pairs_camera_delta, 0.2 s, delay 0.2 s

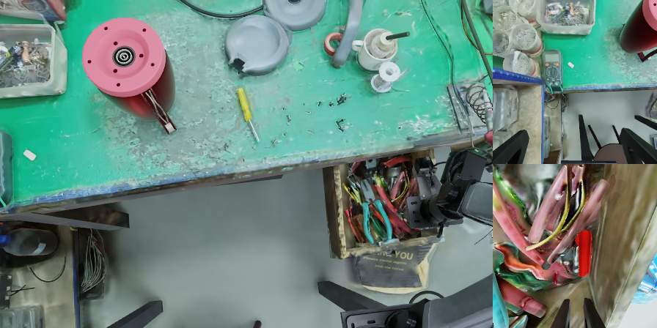R 397 115 901, 12 23 97, 99 -12 -10, 15. L -407 53 480, -8 -30 95, 99 -11 4, 92. Camera 801, 0 -20 -98

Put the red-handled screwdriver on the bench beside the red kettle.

R: position x=+4 y=+7 z=+52 rotation rx=+1.8 ry=+0.9 rz=-1.7 grip=-1
